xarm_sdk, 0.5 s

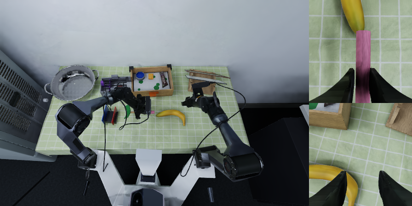R 277 -243 169, 52 11 -85, 22 -98 1, 35. L 244 8 91, -2 -43 -90, -100 1 1, 17. Camera -142 -29 938, 46 -2 -89, 0 -100 2
right.set_servo_cartesian([276.6, -243.0, 168.8, 179.3, -31.9, 13.0])
right.set_gripper_position(300)
left.set_servo_cartesian([243.9, 8.2, 90.6, 179.3, -25.6, -90.4])
left.set_gripper_position(140)

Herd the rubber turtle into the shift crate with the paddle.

right.set_servo_cartesian([276.7, -243.0, 168.8, 179.3, -31.9, 13.1])
right.set_gripper_position(302)
left.set_servo_cartesian([233.1, 17.8, 45.8, 179.5, -22.1, -91.3])
left.set_gripper_position(0)
